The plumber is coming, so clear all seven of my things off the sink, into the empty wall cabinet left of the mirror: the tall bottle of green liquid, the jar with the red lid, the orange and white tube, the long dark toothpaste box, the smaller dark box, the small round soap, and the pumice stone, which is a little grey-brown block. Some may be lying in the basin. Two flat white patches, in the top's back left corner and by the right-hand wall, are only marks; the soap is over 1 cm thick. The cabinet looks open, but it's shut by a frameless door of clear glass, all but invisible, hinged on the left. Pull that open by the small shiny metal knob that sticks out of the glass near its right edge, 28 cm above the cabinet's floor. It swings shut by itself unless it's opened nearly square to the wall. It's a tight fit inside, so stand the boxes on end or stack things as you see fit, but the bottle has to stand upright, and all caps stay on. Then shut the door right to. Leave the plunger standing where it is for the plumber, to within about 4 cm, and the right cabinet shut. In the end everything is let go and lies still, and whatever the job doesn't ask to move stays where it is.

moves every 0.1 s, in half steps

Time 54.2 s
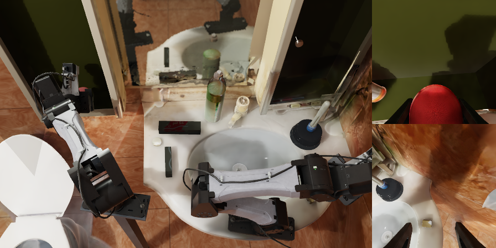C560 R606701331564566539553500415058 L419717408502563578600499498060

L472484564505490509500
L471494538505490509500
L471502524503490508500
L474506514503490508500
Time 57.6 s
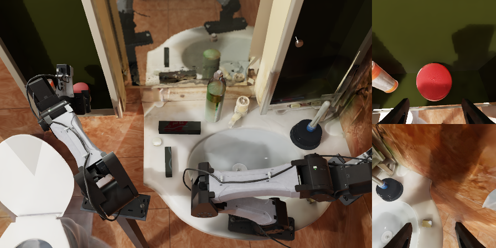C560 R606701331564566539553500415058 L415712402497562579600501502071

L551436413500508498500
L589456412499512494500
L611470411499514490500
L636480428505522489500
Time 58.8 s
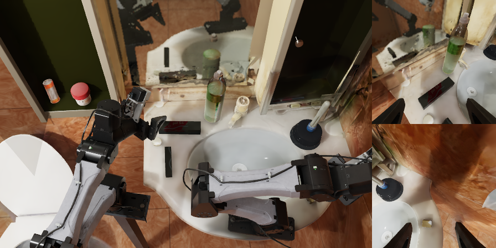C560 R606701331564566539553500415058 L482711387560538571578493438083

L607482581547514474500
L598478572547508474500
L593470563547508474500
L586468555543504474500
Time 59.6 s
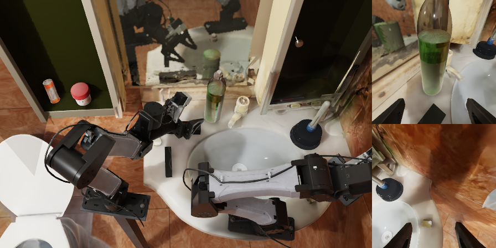C560 R606701330564566539553500415058 L511731397575529560564495423083

L544464543520494485500
L529446541522492485500
L519440534520490485500
L508444529517490488500
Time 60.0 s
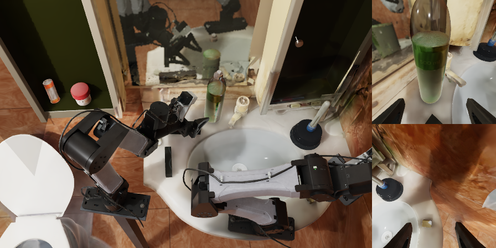C560 R606701330564566539553500415058 L515731400576526560563497422083

L507452525515490488500
L505454524513492490500
L505456524513492490500
L505464520511492491500
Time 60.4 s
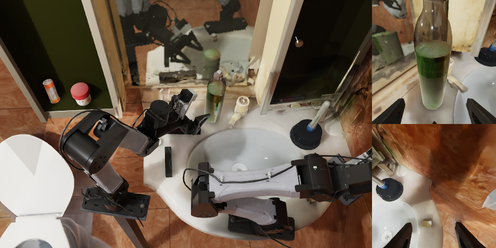C560 R606701330564566539553500415058 L515729401575523562564498423083

L502476512507494493500
L501490506
hold
hold
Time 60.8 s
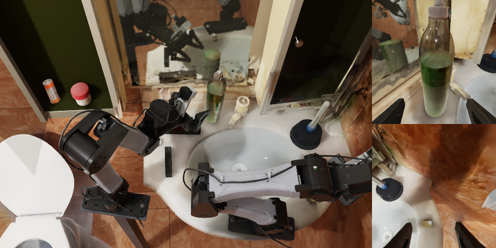C560 R606701330564566539553500415058 L515725403574518565566498425083

L500504500
L500504498
L502504498
L502504498
L500504498
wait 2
L514504512500500502500
L525506525501500504500
L543510539
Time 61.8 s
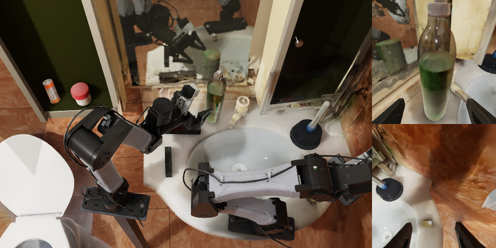C560 R606701330564566539553500415058 L518726405574518564566498425083

L552512544
L550516540
L541512535502498504500
L530504528
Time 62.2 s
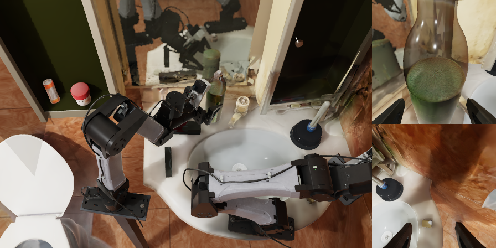C560 R606701330564566539553500415058 L527729412574520564565499424083

L526500527
L514504516502498502491
L505508507502500502491
L498508502500500502482
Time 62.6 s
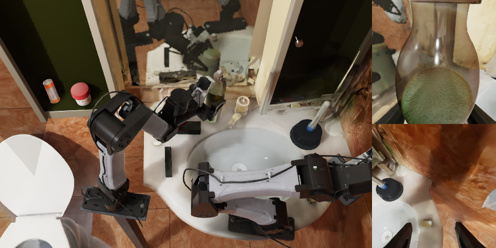C560 R606701330564566539553500415058 L529728414574519564566499424073

L498504502502498502482
L498502500502500502482
L498504500502498502482
L498504502502498502482
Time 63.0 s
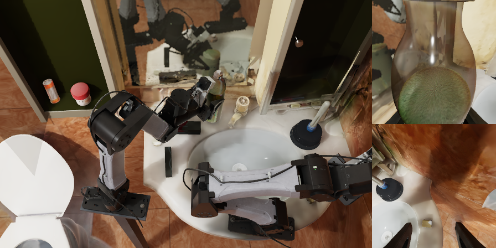C560 R606701330564566539553500415058 L529728414574519564565499424059

L498504502502498502482
L498504502500498502491
L496504501500500502491
L496504501500500502491
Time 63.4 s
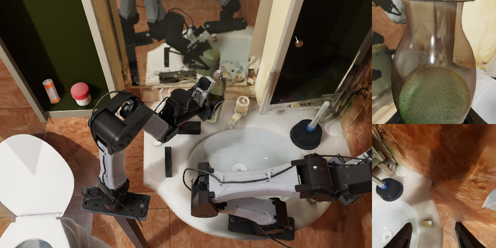C560 R606701330564566539553500415058 L529728414574519564565499424059

L498504500
L498504500
L498502500
L498502500
L493492495499500504490
L491480489495502505490
L479454480495502507490
L468428470493504507490
L442400459492506503490
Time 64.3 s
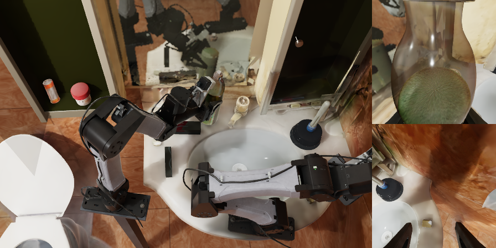C560 R606701330564566539553500415058 L526728412572528563566500424059

L419372454496506499490
L394358447499504494490
L385362436499506492490
L383384422497508494490
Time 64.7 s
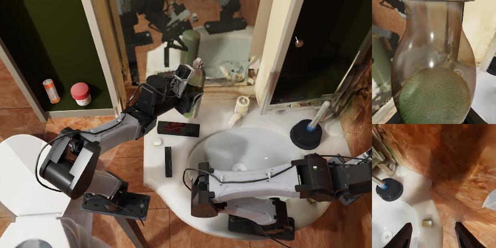C560 R606701330564566539553500415058 L508709408568529567570500428058

L382406414494510497490
L387416406494510497490
L390410399498510496490
L396394395505508493490
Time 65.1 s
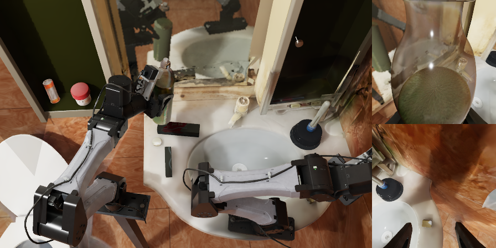C560 R606701330564566539553500415058 L487704400563536569575498433058

L401378392513506492490
L412380394519502493490
L426396397520500497490
L436416411518496498490
